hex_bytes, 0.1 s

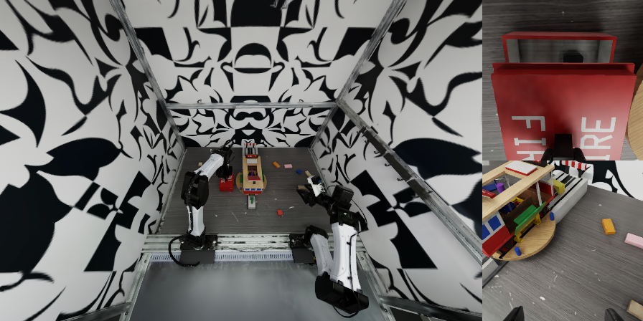R 335 663 334, -48 46 74, 84 0 54, 54. L -97 798 485, 5 100 3, 100 -5 -1, 12. Camera 904, 1 78 62, 100 -1 0

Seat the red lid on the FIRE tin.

8008008008008008006618008008007FD7F7804FFF
